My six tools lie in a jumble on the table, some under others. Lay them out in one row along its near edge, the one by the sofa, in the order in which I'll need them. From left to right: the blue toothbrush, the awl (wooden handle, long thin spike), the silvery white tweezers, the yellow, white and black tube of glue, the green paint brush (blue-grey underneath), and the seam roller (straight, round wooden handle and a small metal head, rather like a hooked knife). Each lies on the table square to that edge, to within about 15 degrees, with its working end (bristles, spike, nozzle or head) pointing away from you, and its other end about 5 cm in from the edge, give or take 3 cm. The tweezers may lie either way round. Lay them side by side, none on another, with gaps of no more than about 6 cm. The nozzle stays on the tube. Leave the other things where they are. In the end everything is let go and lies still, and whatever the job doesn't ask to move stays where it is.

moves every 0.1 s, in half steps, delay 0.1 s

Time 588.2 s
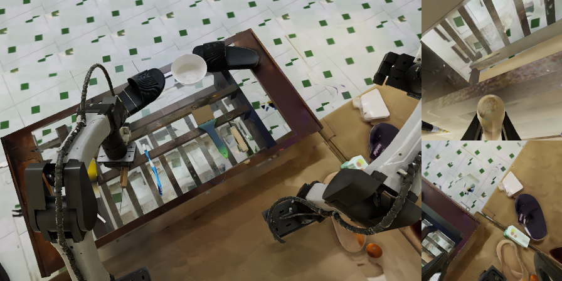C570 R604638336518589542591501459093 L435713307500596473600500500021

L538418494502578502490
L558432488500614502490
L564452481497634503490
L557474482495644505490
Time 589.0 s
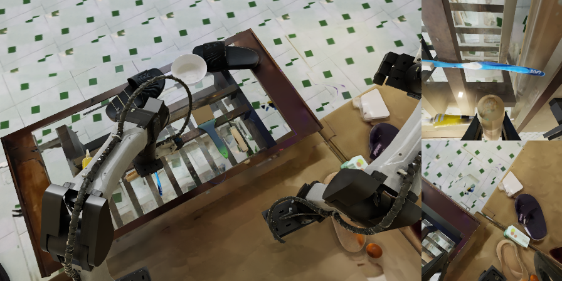C570 R604638336518589542591501459093 L455700302478597489535498406021

L559506511505652503490
L563512512505652503490
L569518513505652503490
L566534517506640501490
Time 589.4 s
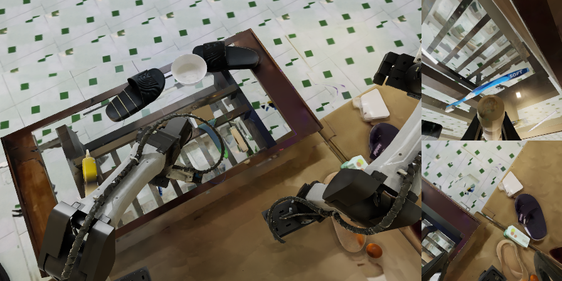C570 R604638336518589542591501459093 L465701300477597507461498408021

L562546518508630502490
L543552520508590502490
L530552523508556500490
L521544525509530498490
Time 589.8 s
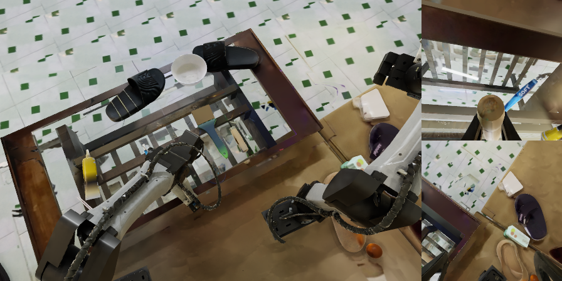C570 R604638336518589542591501459093 L470708300483597518421498439022

L514546520506516499490
L508542510502508500490
L503538505
L502532500
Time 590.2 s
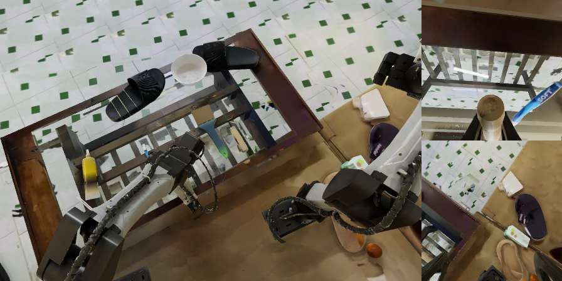C570 R604638336518589542591501459093 L472710303486596523417502444022

L500528498
L499528496
L499528496495500503490
L499524494495500503490
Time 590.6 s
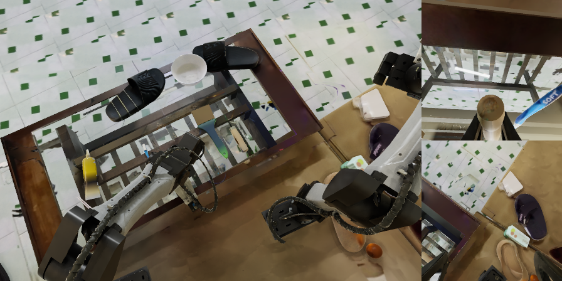C570 R604638336518589542591501459093 L472711303486596523417501444022

L499516496
L500506498
hold
hold
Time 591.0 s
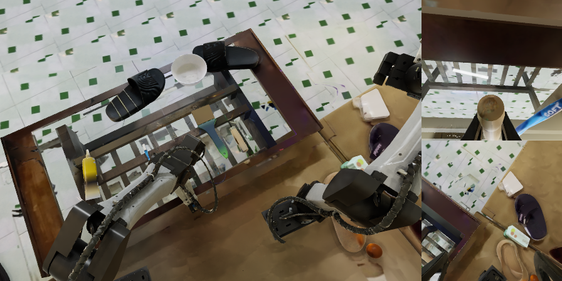C570 R604638336518589542591501459093 L472713302485596522417500444022

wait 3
L500500500500500500514
L500500500500500500514
L500500500500500500513
hold
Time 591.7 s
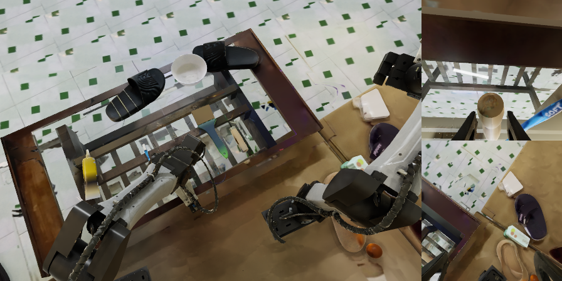C570 R604638336518589542591501459093 L472713302485596522417500444034

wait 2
L503480495
L506458491
L504426484498492500500
L502392484500484498500
L466388495501442494500
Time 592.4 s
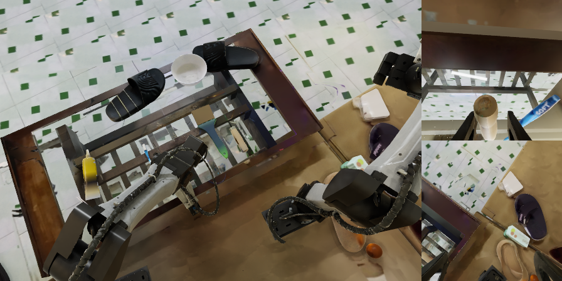C570 R604638336518589542591501459093 L473711300484597519417497444035

L429406496500404492500
L397442493494376490508
L379466493490360488508
L385476493493356484508
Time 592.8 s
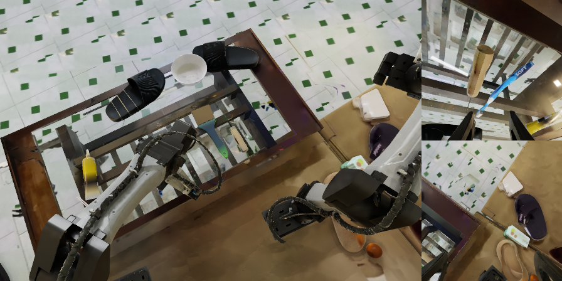C570 R604638336518589542591501459093 L460699302480597511455500411042

L396482497496354483500
L400490498498354481506
L403492501500354482500
L405492503504354482506
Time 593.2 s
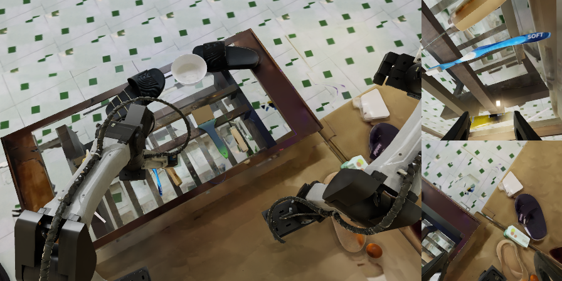C570 R604638336518589542591501459093 L442698303484599497526501404050

L408490508508354483500
L407488512509354486506
L406488516511354486500
L406492518515354489506
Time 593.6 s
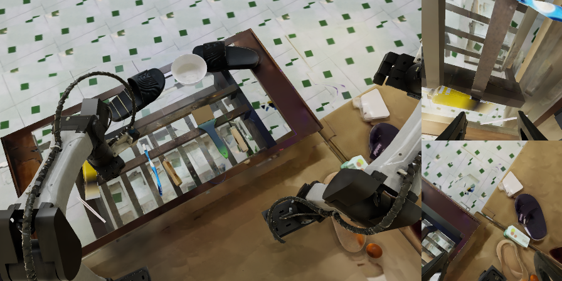C570 R604638336518589542591501459093 L427698304492599493579502438056

L405496520516356491500
L424506520516378493500
L437516527515398497500
L466524525513434499500
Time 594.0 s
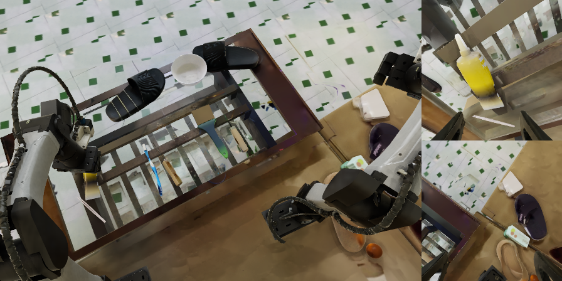C570 R604638336518589542591501459093 L411699304498600495600502506061

L483530523511462498500
L492520517509480498500
L495512511505488497500
L494504509505490497500
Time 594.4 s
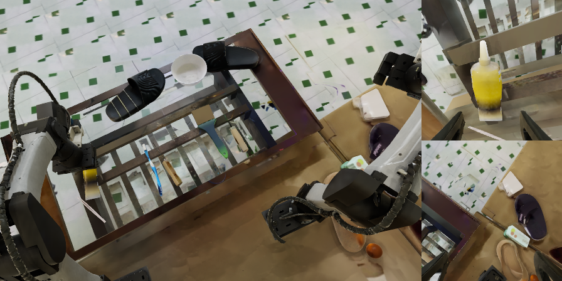C570 R604638336518589542591501459093 L409703306499600498598502520061

L494500507504492499500
L492498506504494499500
L493498505502494498500
L493498503
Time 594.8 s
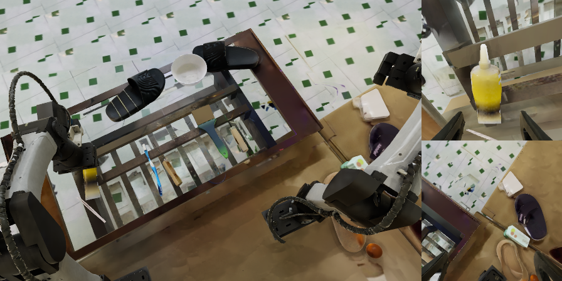C570 R604638336518589542591501459093 L409703307499600499598501521061

L496498501
hold
hold
hold
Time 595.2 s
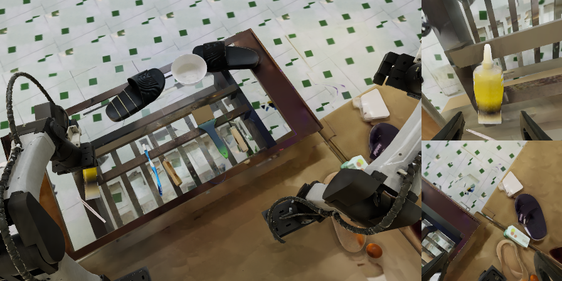C570 R604638336518589542591501459093 L409703307500600499597500523061

hold
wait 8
L496504499
L492506500
L494514501
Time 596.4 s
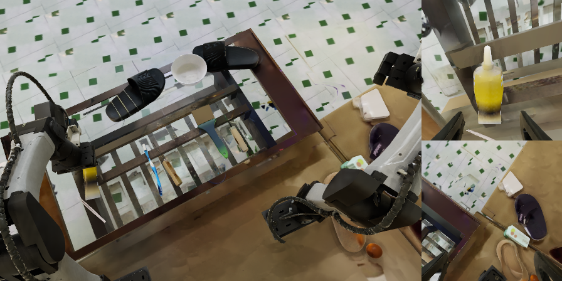C570 R604638336518589542591501459093 L408703307500600499597500523061

L494518501
L498522502
L498526500
L499532496
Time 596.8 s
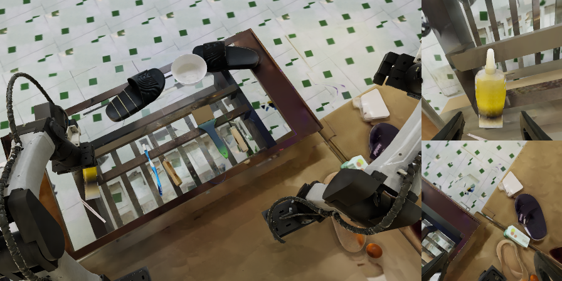C570 R604638336518589542591501459093 L408705308500600499597500524061

L502536492
L502536490
L502534492
L502530492
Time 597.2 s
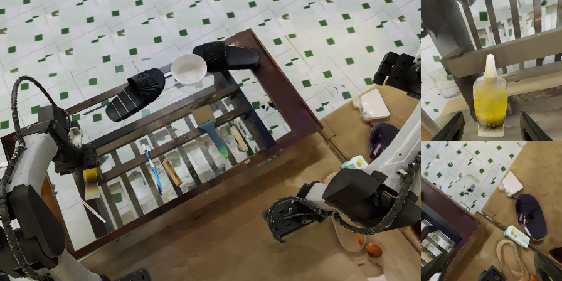C570 R604638336518589542591501459093 L408709308500600499597500524061

L501528494
L502526492
L502524492
L502520490
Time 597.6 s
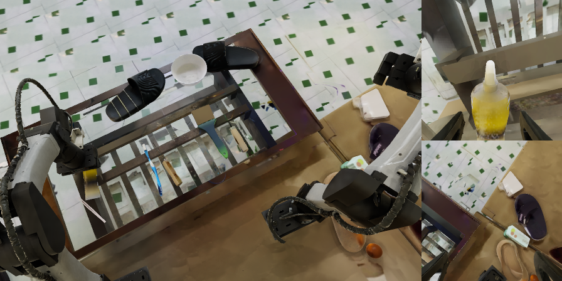C570 R604638336518589542591501459093 L408711308500600500597501524061

L503516488
L503514488
L503512488
L503512488
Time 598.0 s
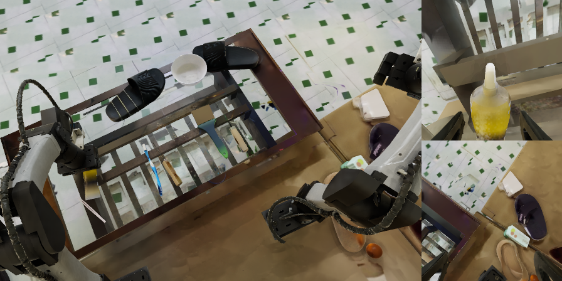C570 R604638336518589542591501459093 L408712308499600500597501524061

L503512486
L503510488
L501506494
hold
